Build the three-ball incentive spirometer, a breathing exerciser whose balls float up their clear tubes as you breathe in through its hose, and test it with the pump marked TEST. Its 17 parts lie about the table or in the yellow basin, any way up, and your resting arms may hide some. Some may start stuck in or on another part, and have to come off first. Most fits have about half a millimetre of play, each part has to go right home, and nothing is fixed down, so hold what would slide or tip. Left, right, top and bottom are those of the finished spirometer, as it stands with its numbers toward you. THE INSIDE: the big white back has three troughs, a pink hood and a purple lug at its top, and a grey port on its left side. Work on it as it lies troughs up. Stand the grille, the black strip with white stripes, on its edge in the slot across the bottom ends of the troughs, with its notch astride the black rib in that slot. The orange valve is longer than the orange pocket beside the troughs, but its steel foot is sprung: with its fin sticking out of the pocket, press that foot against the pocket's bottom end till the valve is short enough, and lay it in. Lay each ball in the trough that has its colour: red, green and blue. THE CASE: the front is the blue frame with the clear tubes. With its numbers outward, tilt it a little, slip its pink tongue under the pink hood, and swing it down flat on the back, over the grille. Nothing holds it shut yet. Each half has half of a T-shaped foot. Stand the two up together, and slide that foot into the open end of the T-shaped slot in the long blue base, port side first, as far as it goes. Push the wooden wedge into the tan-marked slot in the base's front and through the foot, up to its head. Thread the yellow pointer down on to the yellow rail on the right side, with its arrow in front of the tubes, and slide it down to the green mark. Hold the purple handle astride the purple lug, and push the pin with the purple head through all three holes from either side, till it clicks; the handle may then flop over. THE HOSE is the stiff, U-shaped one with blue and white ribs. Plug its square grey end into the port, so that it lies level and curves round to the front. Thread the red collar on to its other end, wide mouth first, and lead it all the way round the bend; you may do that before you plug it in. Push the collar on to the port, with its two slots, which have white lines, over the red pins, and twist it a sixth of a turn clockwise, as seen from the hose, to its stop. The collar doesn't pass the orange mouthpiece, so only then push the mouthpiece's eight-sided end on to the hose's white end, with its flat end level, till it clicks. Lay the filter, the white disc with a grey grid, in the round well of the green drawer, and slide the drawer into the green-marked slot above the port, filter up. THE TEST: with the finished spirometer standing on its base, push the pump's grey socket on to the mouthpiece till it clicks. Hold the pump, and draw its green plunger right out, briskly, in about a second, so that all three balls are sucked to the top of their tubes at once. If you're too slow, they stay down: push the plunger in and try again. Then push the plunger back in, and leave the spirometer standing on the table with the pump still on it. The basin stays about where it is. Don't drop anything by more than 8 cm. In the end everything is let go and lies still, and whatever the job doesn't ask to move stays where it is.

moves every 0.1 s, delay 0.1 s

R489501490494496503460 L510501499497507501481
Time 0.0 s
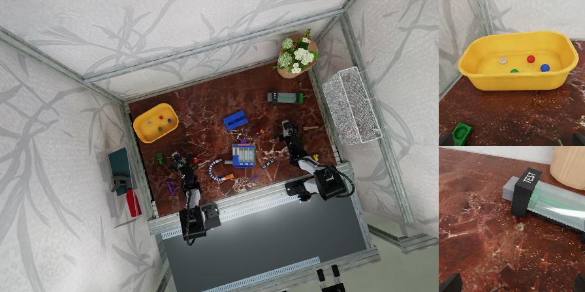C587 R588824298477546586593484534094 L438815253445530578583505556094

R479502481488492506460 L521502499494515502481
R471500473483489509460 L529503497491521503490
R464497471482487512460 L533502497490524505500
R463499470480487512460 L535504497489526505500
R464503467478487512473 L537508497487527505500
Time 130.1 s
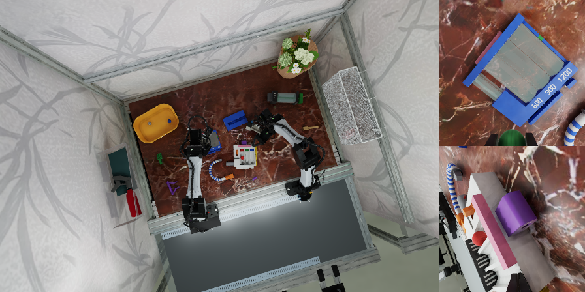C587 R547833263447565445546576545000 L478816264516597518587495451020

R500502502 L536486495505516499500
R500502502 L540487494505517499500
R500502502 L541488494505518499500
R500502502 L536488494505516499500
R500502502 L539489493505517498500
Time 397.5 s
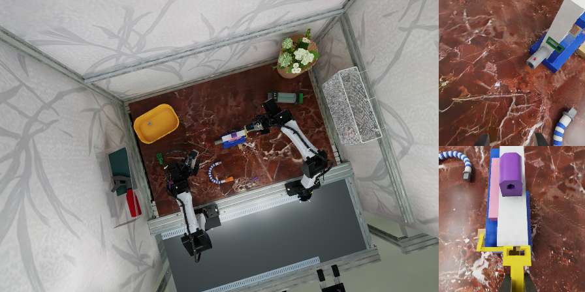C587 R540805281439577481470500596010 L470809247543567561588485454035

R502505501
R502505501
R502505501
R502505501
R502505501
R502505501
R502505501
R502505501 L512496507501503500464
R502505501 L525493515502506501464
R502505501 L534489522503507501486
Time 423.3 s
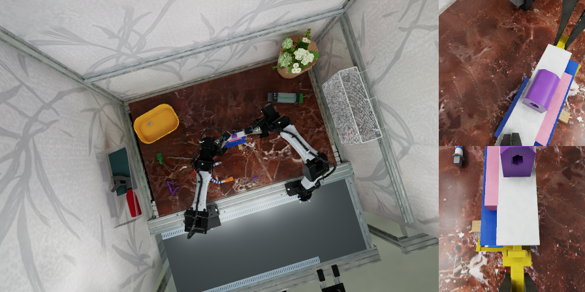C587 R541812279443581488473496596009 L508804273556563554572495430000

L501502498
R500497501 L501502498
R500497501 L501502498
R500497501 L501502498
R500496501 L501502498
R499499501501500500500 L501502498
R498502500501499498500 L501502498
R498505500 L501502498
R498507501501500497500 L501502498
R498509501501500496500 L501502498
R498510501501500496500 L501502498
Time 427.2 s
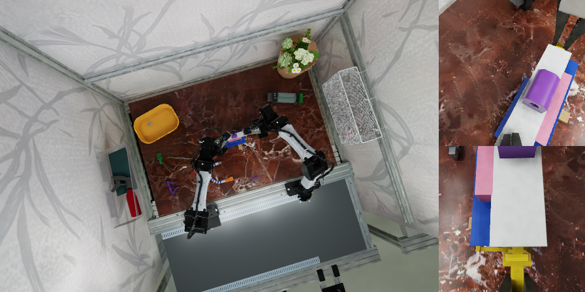C587 R541816279445582487473497596009 L508804273556563554572495430000

R499509500 L501502498
R499509500 L501502498
R499510500 L501502498
R499510500 L501502498
R499509500 L501502498
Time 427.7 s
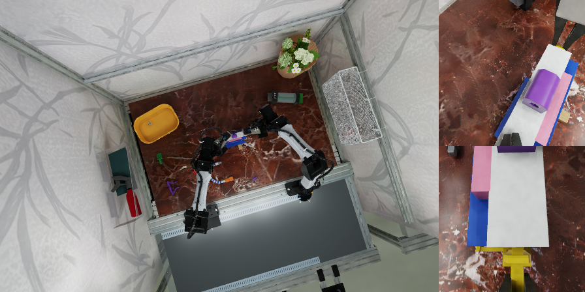C587 R541818280445582487473497596009 L508804273556563554572495430000

R499507500 L501502498
R499506500 L501502498
R499505500 L501502498
R499504499 L501502498
R499504499 L501502498
R499504500 L501502498
R499504500 L501502498
R499503499 L501502498
R499503499 L501502498
R499503499 L501502498
R499503499 L501502498
R499503500 L501502498
R499503499 L501502498
R499503500 L501502498
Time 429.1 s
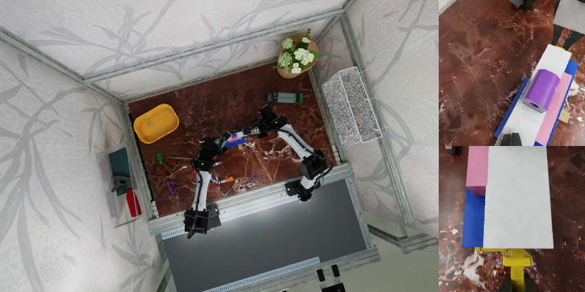C587 R541819280445583487473497596009 L508804273556563554572495430000

R499503500 L501503498
R500503500500500501510 L501497498
R500503500500500501510 L501491498
R499499500500500501507 L500477498
R499487506502501504500 L500464498
R501479507503501505500 L489468491500495499528
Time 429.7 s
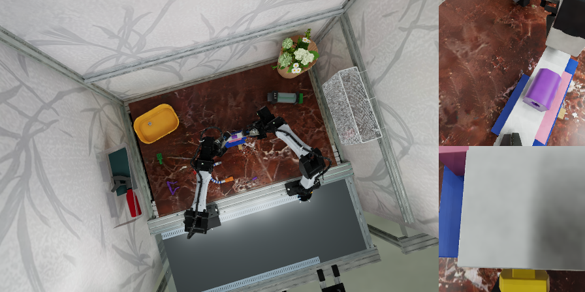C587 R542824278449585485472500596018 L508804271556566550572492431000

R504475507503501505500 L479472486502491499528
R505472506503500505500 L472474484504488499519
R508467507503500505500 L468477485505487499500
R511461508503500505500 L472469494511487498500
R512458508504499505500 L473466497514487497500
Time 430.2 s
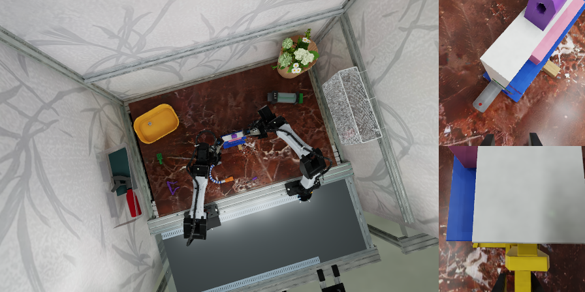C587 R543823279449585485473500596018 L497810257545579540581482444027

R509464505503499505500 L483462508517492497500
R509466500503498505516 L483463509517492497500
R511468496502497505516 L481466508517491498500
R513466495502497505509 L474470502515488498500
R510468497503498506500 L482466510517491498500
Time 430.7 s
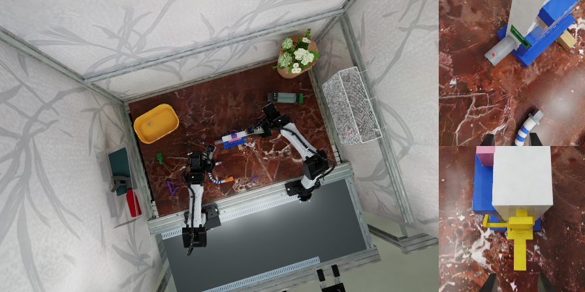C587 R547817280449585486472500596034 L487814246537584539589480458027

R507477484503497506500 L481467512517492499500
R505486471503495507500 L479470509517491500500
R506494459502493507500 L472474503515489500500
R502492472502494507500 L480470511517492500500
R498493474504494508500 L479471512517492501500
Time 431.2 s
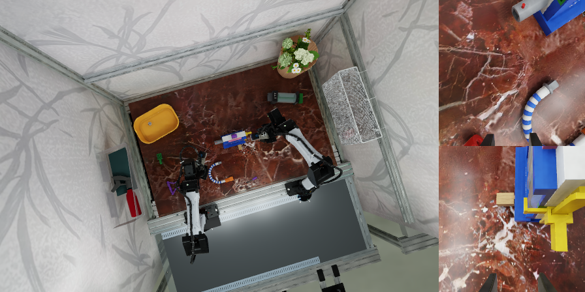C587 R553816271450585483470501595034 L478817235530588538594479474027

R498494472504494508500 L476474510516491502500
R501498462504493508500 L469478504514489503500
R498492473503494508500 L477474512516493503500
R497493475504495508500 L476476513516493503500
R498495474504495508500 L473479510516493504500
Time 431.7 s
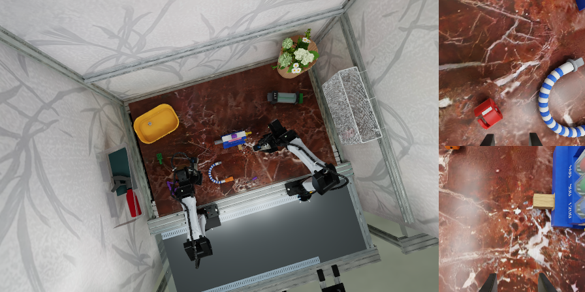C587 R555820258449584481465500594034 L469819226524591535597478490027

R501500462503494508500 L465482505515490505500
R499495473502495507500 L473478513516494506500
R498495475502496508500 L472479513516495507500
R498497474502496508500 L468481511515494508500
R501501462502495507500 L460485505513491509500
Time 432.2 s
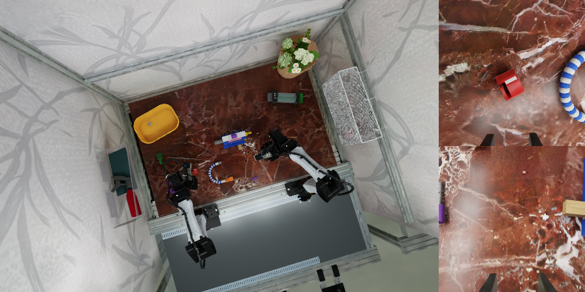C587 R557823247449583480459497591034 L461822217519593531597478505027

R499497472501496507500 L468482513515495509500
R497496475502496508500 L467484512514495510500
R498498474502496508500 L463486510514494511500
R501502463501495507500 L455489504512491511500
R501503460500495507500 L452490501510490512500
